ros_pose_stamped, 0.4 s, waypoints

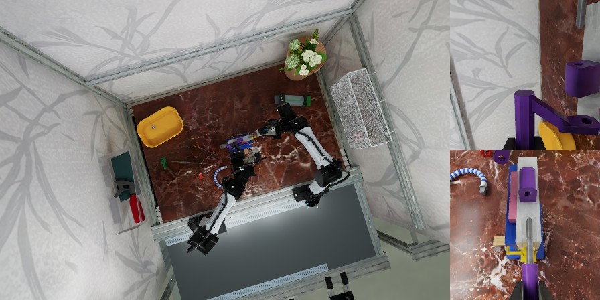R 374 -100 172, 1 73 -68, 100 -2 -1, 12. L 351 49 226, 92 -12 -37, -37 6 -93, 13. Camera 285 116 1378, 5 -1 -100, -27 -96 0
right_pose: {position: {x: 0.3739, y: -0.1001, z: 0.1717}, orientation: {x: -0.655, y: -0.643, z: -0.282, w: 0.281}}
right_gripper: {position: 0.0123}
left_pose: {position: {x: 0.3510, y: 0.0491, z: 0.2264}, orientation: {x: -0.544, y: 0.626, z: -0.418, w: 0.372}}
left_gripper: {position: 0.0133}

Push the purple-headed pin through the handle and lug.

right_pose: {position: {x: 0.3736, y: -0.1021, z: 0.1705}, orientation: {x: -0.656, y: -0.642, z: -0.280, w: 0.280}}
right_gripper: {position: 0.0060}
left_pose: {position: {x: 0.3706, y: 0.0079, z: 0.2593}, orientation: {x: -0.461, y: 0.646, z: -0.457, w: 0.400}}
left_gripper: {position: 0.0000}
